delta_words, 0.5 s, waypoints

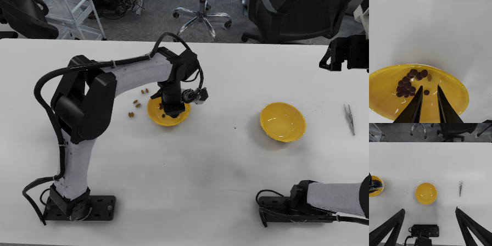R 361 392 355, -1 88 47, 100 1 -1, 92. L -42 678 397, 1 100 -1, 21 -2 -98, 24. Camera 715, -1 89 46, 100 1 0

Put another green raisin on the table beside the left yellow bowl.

R right 0 tipaway 0 open 1 L right 2 down 12 away 4 tipleft 1 close 9
